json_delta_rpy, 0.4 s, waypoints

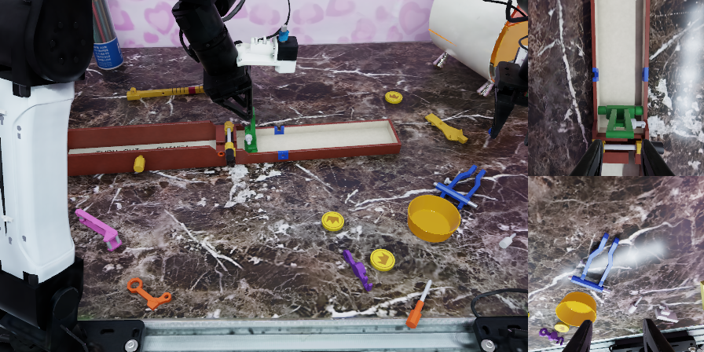R 266 -307 121, -8 7 -99, -35 -94 -4, 40. L 368 84 100, 3 -34 -94, -100 -8 -1, 33. Camera -219 45 540, 70 1 -72, 0 -100 -2

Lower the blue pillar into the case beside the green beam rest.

{"right": {"position": {"x": 9.9, "y": 11.2, "z": -30.2}, "rotation": {"roll": 2.6, "pitch": 7.9, "yaw": -12.9}, "grip": 0.51}, "left": {"position": {"x": 0.5, "y": 7.0, "z": 43.8}, "rotation": {"roll": 0.2, "pitch": -0.9, "yaw": -0.4}}}
